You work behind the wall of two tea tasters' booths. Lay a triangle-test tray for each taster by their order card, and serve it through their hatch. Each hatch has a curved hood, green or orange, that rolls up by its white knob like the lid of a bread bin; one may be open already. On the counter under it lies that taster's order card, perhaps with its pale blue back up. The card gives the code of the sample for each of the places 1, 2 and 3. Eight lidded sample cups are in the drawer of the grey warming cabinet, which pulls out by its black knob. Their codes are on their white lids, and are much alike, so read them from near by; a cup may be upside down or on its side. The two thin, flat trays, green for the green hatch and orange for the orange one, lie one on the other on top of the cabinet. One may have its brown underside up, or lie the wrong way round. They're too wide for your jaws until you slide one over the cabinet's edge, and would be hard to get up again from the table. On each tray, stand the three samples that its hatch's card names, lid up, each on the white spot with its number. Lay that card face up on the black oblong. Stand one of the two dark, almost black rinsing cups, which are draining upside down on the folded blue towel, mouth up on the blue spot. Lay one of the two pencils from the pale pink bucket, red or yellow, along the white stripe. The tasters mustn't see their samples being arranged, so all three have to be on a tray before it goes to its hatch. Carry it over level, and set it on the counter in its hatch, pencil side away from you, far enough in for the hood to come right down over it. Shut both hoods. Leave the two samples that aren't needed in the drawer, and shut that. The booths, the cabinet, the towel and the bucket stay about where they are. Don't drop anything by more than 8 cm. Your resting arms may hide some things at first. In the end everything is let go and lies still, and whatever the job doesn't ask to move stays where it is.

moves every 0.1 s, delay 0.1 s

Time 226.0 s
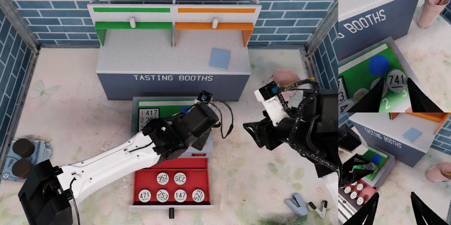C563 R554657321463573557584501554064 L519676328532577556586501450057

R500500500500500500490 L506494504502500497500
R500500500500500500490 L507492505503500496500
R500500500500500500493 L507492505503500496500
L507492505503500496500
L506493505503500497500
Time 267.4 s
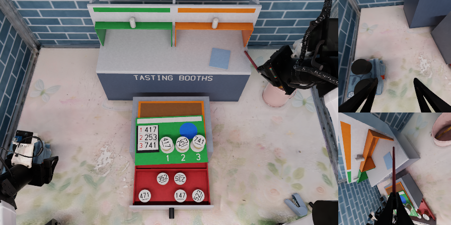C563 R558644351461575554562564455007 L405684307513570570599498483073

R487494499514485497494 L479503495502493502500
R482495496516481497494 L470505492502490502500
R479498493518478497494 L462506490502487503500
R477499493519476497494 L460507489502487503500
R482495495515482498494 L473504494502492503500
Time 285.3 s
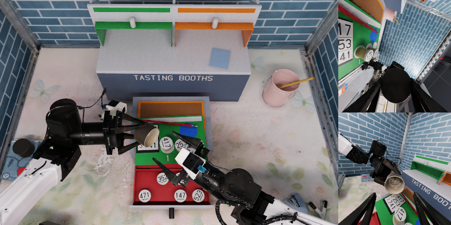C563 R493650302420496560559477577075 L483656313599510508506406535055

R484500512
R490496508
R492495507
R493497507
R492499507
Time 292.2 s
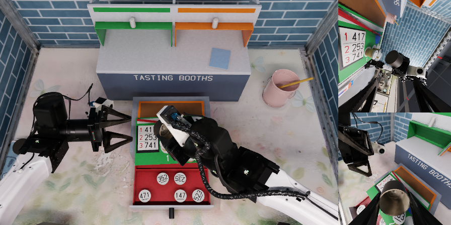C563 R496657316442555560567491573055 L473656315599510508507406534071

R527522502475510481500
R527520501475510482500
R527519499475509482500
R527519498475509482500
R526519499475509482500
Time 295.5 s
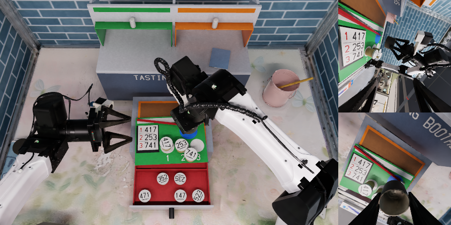C563 R511669326490597521583497555055 L473656315599510508507406535071

R496516506505500502500
R497508505506500503500
R498502505506500503500
R500500503506500503500
R501500501505500502500
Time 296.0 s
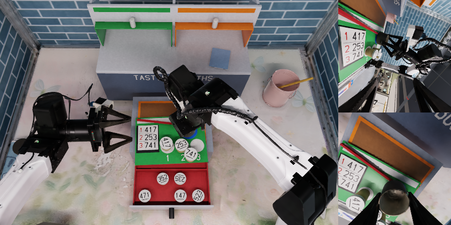C563 R510677327490597521583497555055 L473656315599510508507406535071

R501503501504500501500
R502505500
R503507498501500499500
R503507499
R503507499
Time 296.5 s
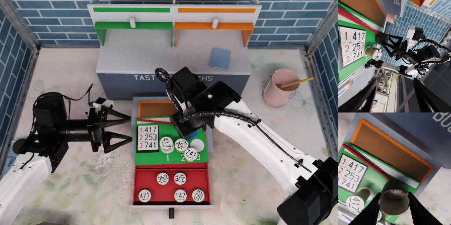C563 R510677327488597523583497555055 L473656315599510508507406535071

R503507499
R503507499
R503507499
R503507499
R503507499
R503507499
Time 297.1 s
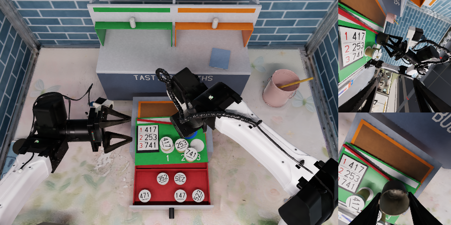C563 R510677327487596524583497555055 L473656315599510508507406535071

R503507499
R503507499500500498531 L500500500500500500495
R503507499500500498531 L500500500500500500495
R502504499500500498519 L500500500500500500490
R499498502 L500500500500500500490
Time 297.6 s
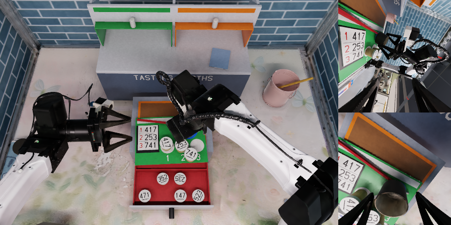C563 R511679326489597523583496555085 L473656315599510508507406535065

R499497502 L500500500500500500490
R499497502 L500500500500500500490
R498497501 L500500500500500500490
R498497501 L500500500500500500490
R498497501 L500500500500500500490
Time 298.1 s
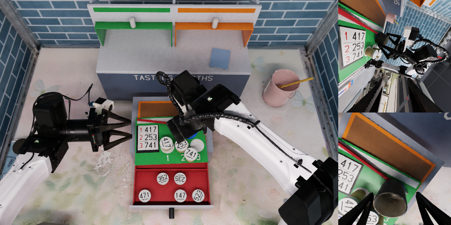C563 R512679326490597523583495555085 L473656315599510508507406535046

R499497502 L500500500500500500490
R499498501 L500500500500500500490
L500500500500500500490
L500500500500500500493
hold
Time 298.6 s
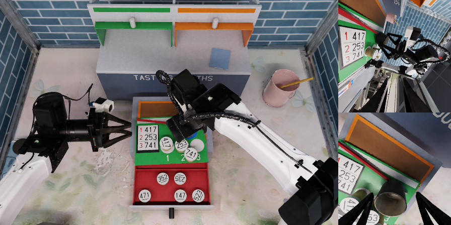C563 R511678327489596524583495555085 L473656315599510508507406535028

hold
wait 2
R501499499 L502499503501495500500
R502498498 L504498505502491501500
R504490496498500498500 L508501505504485501500
R506483493496500497500 L511506504503480502500
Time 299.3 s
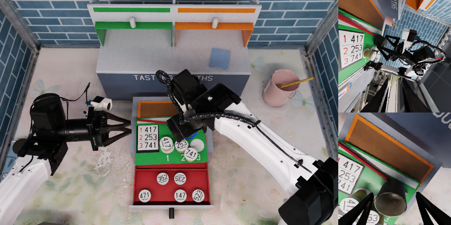C563 R511678327490597524583495555085 L473655316599510514505406532026

R507479495499499499500 L514511503502476503500
R510483496501499501500 L513513504503472503500
R517485495504498503500 L511514504503470503500
R523479495507497506500 L508516504503468503500
R530473493510497508500 L505516505503468503500
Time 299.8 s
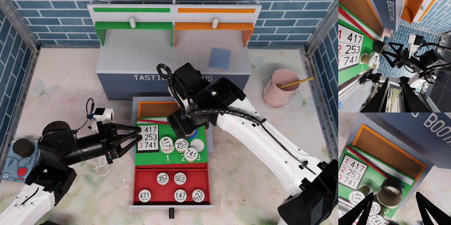C563 R513673327489596525583495555085 L480657312592512538501404527026

R529469493511496510500 L502515506504467503500
R529472492511496510500 L500513506505465503500
R529476491511495509500 L498512506506464503500
R530479489510495509500 L496509505506464501500
R529479489510494509500 L493506505507463500500
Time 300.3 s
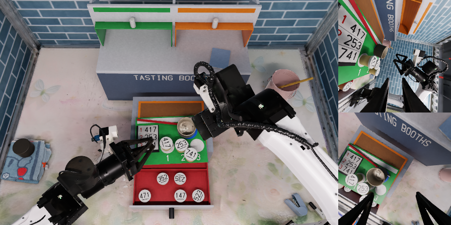C563 R527663325481591537584495554085 L486660306576511564497402520026

R529479488511494510500 L493507502506463500500
R528480488511493510500 L493508500506464499500
R529481486512493510500 L496510496505466501500
R530481486512493510500 L499511492505468502500
R517487489509493508500 L495505496504475501500
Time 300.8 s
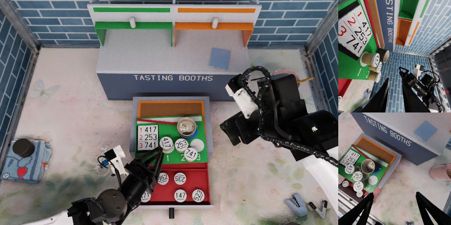C563 R541656322473584547584496554085 L491663302554507584494401512026

R517490489510493508500 L498501495505476500500
R516493489510492508500 L500502494505477501500
R516496489509494507500 L505507491504482504500
R512495491510494507500 L504509491503484505500
R507498492510493506500 L500507493503485505500
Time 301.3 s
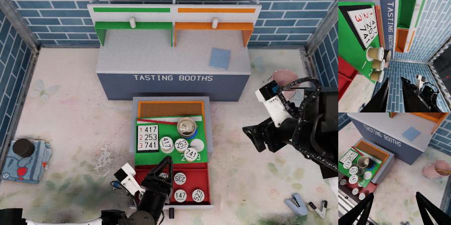C563 R554653318468577556585497553085 L496666297533504594494400506026

R508502493508494506500 L502508493503486505500
R506502494508494505500 L503510492503489506500
R503500495507494505500 L501510493502490506500
R500499495507494504500 L500508494502492506500
R499499496506495503500 L501507494501493506500
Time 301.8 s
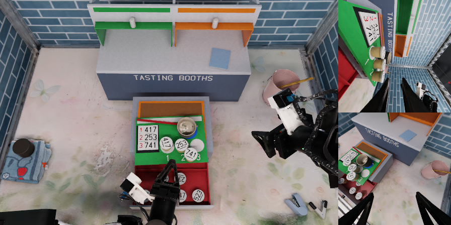C563 R560654316463571560584497554085 L498667295518501598494400502026

R497500496504496503500 L502509494501493507500
R497501496503497502500 L504511494501495507500
R498501496503498502500 L505513494501497508500
R497501496503498502500 L503512495500499508500
R497500496503498502500 L501510496500500507500
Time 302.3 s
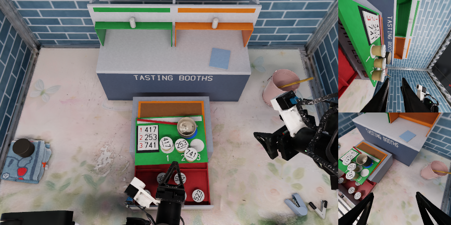C563 R561654316463570561584497555085 L500668293512500599495400500026

R496499497503497502500 L501508496500500507500
R496499497502497502500 L500509496500500507500
R496499497502498502500 L500509496500500507500
R495499497502498502500 L501509496500500507500
R496500498502498502500 L501509497500500506500
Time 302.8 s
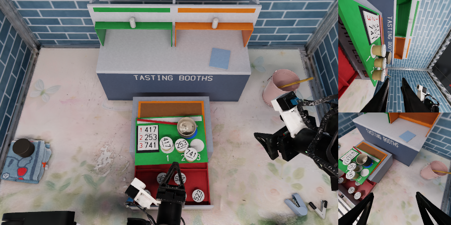C563 R561654315462569562583497555085 L500668293512500599495400500026

R497499499 L500508498500500506500
R498499500 L499506499500500504500
L499503500
L499503500
L499503500
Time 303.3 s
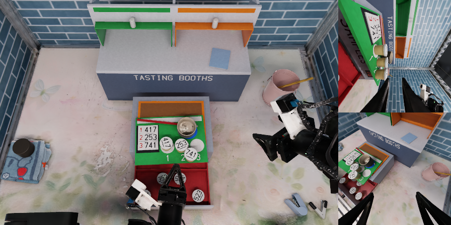C563 R560654315460567562583497556085 L500669292512500599499400500026

L499502500
L499502500
hold
hold
hold
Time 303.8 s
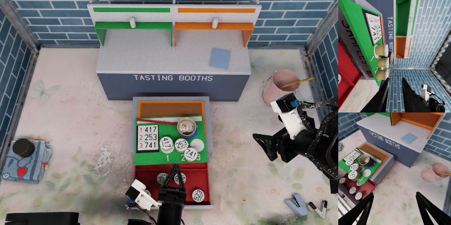C563 R560654315460567562583497556085 L500670292512500599500400500026

hold
L501502501499502505540
L502505501498504510540
L503504503497506516528
L503499504495509518508
L504495505494511520500
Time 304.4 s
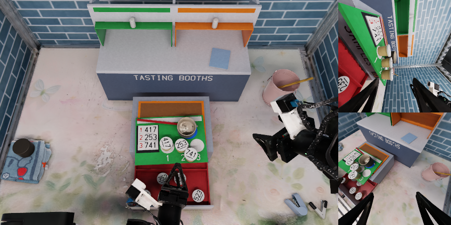C563 R560654315460567562583497556085 L500672292515503599514401501071

L504493507493511522500
L505492509493511523500
L505492509494511524500
L504492510494511525500
L504492511495510525500
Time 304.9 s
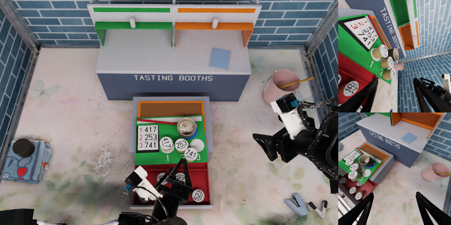C563 R560654315460567562583497556085 L501669295525515596541409504073

L504491512495510524500
L503492512496510524500
L502492512496510524500
L502492512496510524500
L503491513495511523500
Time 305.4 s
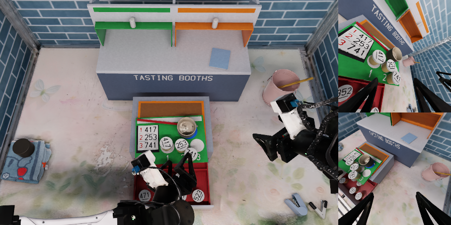C563 R560654315460567562583497556085 L502668300528529592568427502073

L502491513495511523500
L502492513494511523500
L502494512493512523500
L502496513492512524500
L502500513492513524500
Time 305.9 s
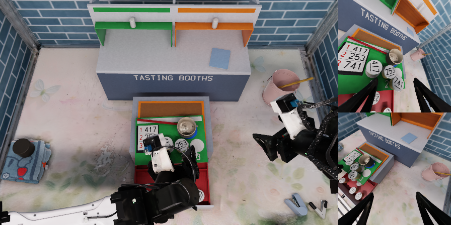C563 R560654315460567562583497556085 L504666305528543586586449497073

L502501512491514524500
L501500511490514524500
L501498512490514522500
L501498512489514522500
L500497513489514521500
